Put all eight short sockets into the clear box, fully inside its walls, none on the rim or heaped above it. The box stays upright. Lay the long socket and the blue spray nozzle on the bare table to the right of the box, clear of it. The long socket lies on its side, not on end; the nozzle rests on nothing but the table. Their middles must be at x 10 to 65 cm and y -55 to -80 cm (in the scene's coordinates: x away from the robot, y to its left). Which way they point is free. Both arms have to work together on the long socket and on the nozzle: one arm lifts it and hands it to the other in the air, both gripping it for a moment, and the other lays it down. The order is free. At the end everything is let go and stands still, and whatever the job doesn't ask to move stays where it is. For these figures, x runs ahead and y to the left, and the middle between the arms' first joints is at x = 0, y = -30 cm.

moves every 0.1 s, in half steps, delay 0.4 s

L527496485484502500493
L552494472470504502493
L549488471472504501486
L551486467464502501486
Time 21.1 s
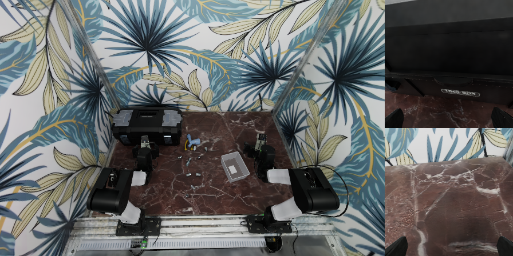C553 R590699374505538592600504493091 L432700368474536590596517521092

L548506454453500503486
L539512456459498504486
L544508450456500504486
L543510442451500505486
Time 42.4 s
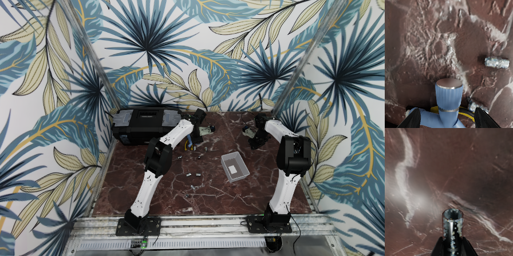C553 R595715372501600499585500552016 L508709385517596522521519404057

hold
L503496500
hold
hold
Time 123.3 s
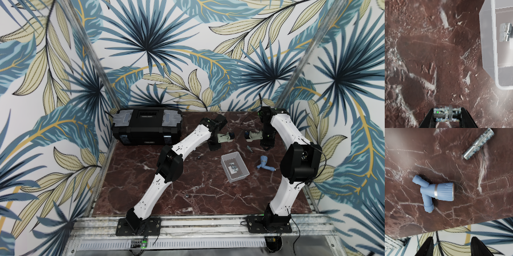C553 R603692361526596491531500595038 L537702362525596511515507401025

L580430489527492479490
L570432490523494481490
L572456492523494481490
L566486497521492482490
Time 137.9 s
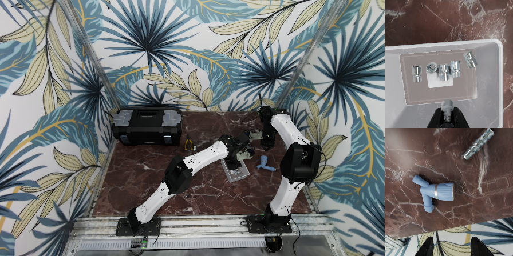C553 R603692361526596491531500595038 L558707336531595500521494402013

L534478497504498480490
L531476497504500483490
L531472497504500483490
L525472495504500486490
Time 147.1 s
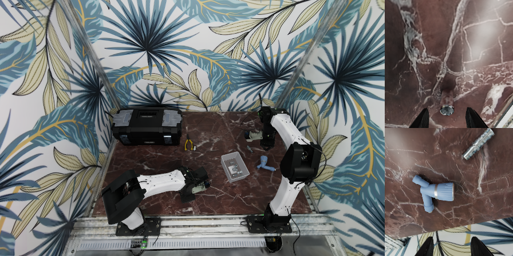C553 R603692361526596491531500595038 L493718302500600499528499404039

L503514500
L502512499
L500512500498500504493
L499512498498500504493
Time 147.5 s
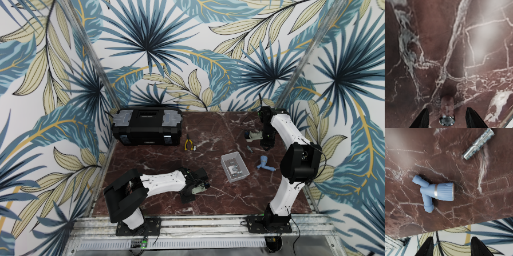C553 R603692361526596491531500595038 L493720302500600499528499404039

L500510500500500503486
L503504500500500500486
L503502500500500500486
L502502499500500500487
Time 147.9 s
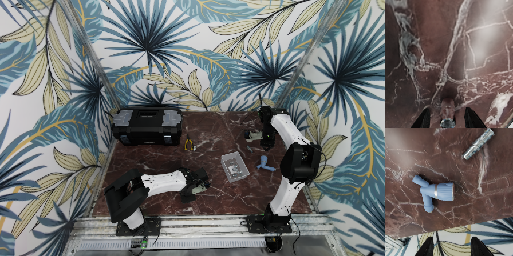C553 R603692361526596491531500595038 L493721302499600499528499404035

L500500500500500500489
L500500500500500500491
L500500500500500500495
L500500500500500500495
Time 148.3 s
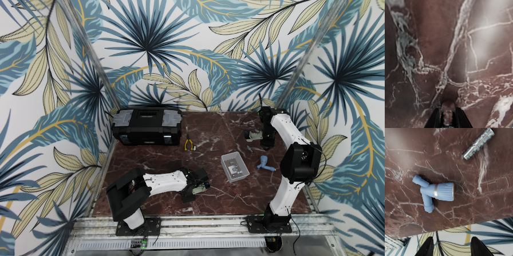C553 R603692361526596491531500595038 L493722302499600499528499404016

L500500500500500500495
hold
hold
hold
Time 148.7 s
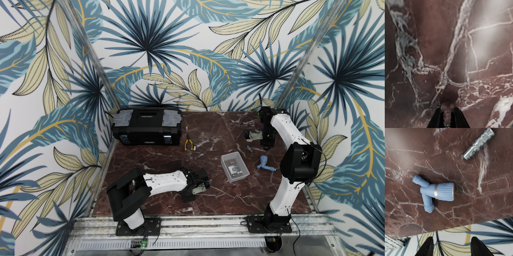C553 R603692361526596491531500595038 L493722302499600499528499404014

L511454507503500497490
L520408514506500495490
L547374534511498491490
L562360545515498487490
L564374548515498490490
L563390546513500494490
L559424544510500499490
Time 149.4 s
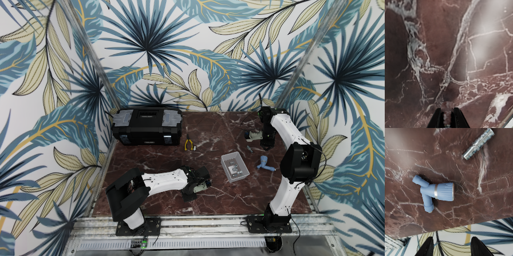C553 R603692361526596491531500595038 L496716305501600501528500404014

L555450540507500502490
L551464538507500502490
L536474524
L544478531507500496490
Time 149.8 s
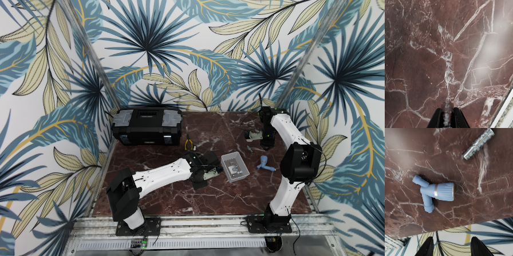C553 R603692361526596491531500595038 L510695315511599511530507405014

L551484535507500496490
L569486547510500494490
L555488537509500495490
L555492537509500495490
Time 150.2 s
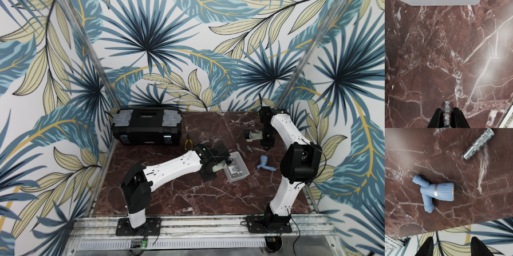C553 R603692361526596491531500595038 L519690322511598514531510405014

L561494540510500494490
L575496551512500490490
L556498539509500492490
L559504539511500491490
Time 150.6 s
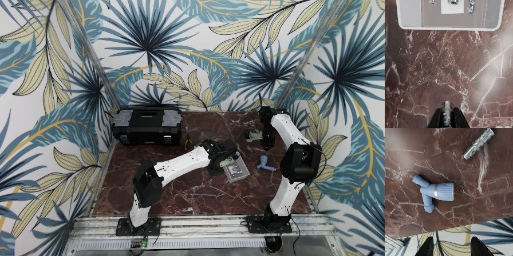C553 R603692361526596491531500595038 L527690328513598518531513406014

L564506545512500490490
L578512555514500488490
L563512543512500490490
L561518540512500490490
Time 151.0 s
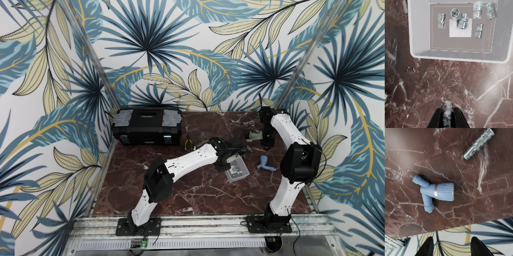C553 R603692361526596491531500595038 L537692335515596521532516407014

L562522542514500488490
L575526551517500486490
L561522540514502488490
L548528532514502488490
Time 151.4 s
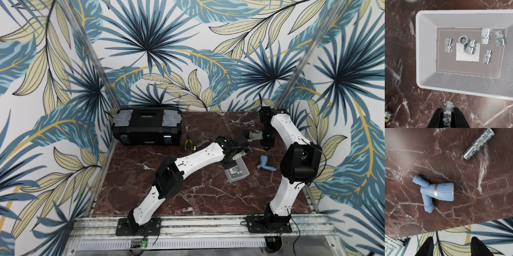C553 R603692361526596491531500595038 L545697341518595525533518407014

L540526526514502488490
L540526526514502488490
L535528523511502491490
L529532515509502492490
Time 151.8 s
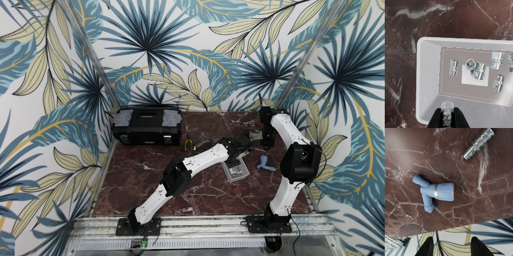C553 R603692361526596491531500595038 L552703346520594529534521408014

L522530510508502494490
L519524510508502494490
L522516510509502492490
L521510509509502492490
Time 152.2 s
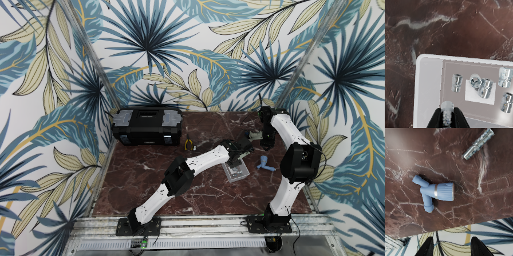C553 R603692361526596491531500595038 L556707349524592532536523409014

L516512507508502494490
L516510507508502494490
L516510507508504494490
L516506507508504494490
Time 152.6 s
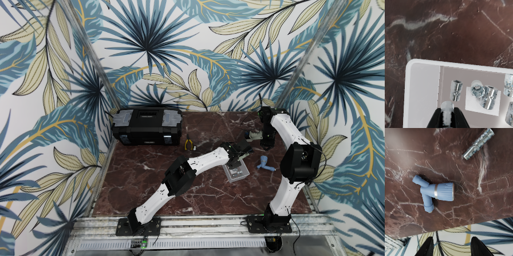C553 R603692361526596491531500595038 L557711350525591534536524410014

L515500505506504495490
L515494505506502495490
L514492504506502495514
L514492504506502498512
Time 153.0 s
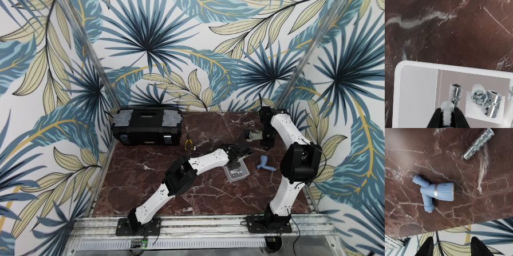C553 R603692361526596491531500595038 L557715350525590534536524410014

L513492502506504498510
L511494501
L511494501
L507496502
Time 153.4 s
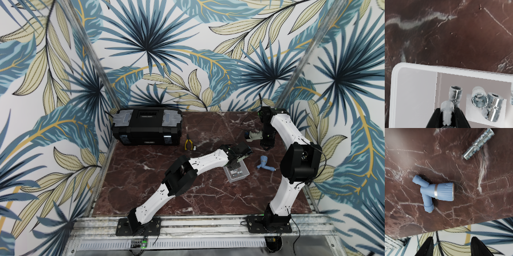C553 R603692361526596491531500595038 L557715351526590535537524410020

L504496502
hold
hold
hold
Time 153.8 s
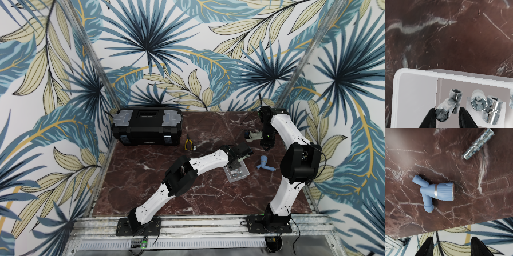C553 R603692361526596491531500595038 L559715351527589537536526410025

hold
hold
L499504498
L499504498
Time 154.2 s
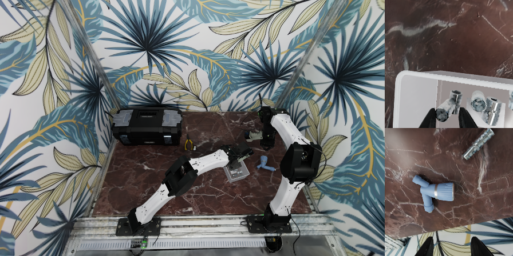C553 R603692361526596491532500595038 L559714351528589537536526410025

hold
hold
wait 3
L499454498
L497408497
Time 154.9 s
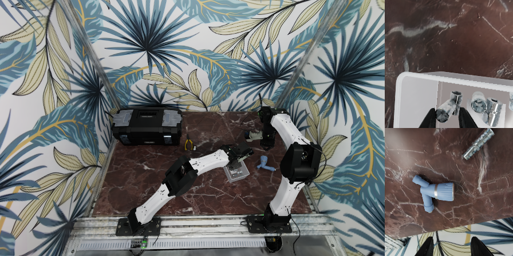C553 R603692361526596491532500595038 L559714351528589537536526410025

L492370499
L479358497
L443404501493502511516
L413454509487506519516
L391498514482510526509
L384492528482512526500
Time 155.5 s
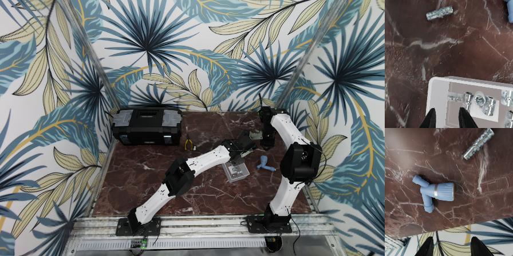C553 R603692361526596491532500595038 L562696353532586540537527411025

L391472530484516519500
L402458523486520514500
L434454509491518508500
L434462506490520506500
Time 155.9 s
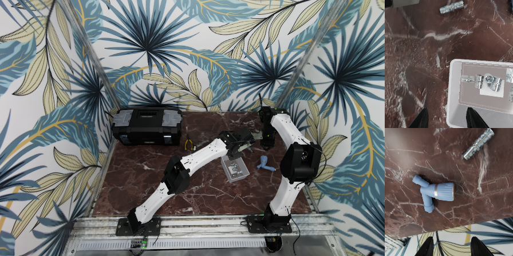C553 R603692361526596491532500595038 L552694356524590535533527409041

L430470510487522509500
L418476515485522510500
L434474512488518508500
L432506510485518510500
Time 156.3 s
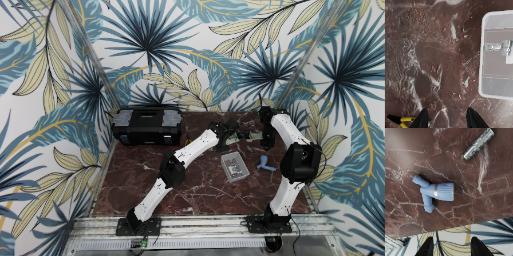C553 R603692361526596491532500595038 L538694363517594528526524406041

L434528506482520513500
L431546509479522515500
L446542501480518514500
L443556504478518514500
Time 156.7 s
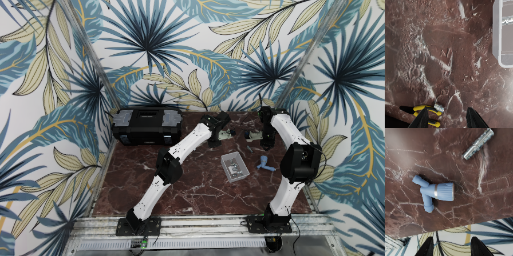C553 R603692361526596491532500595038 L528691367514596524518521404041

L444558503478520514500
L444556505478520511500
L454542502481516508500
L457536502482514507500
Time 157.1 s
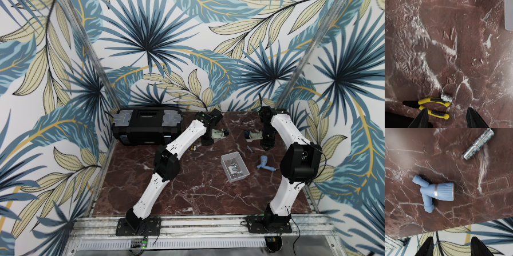C553 R603692361526596491532500595038 L519696371509598518510517402041

L465528499484514506500
L468526496484514506500
L469526492483512504500
L471524491483508504500
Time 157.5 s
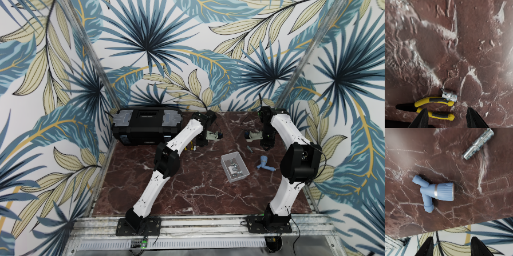C553 R603692361526596491532500595038 L512705374504599510501510401041

L472518489484506503500
L477514488486506502500
L478514487486506502500
L480514488486504502500
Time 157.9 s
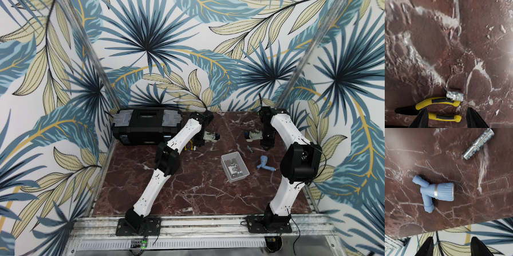C553 R603692361526596491532500595038 L508710376501600507495507400041

L478516490486504502500
L480512486486502502500
L482506481487502500500
L487500482489500499500
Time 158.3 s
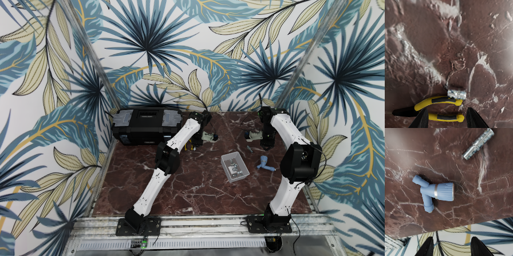C553 R603692361526596491532500595038 L506711377499600505492505400041

L490500482489500499500
L492492488493500498500
L492492488493500498500
L491496487492500499500
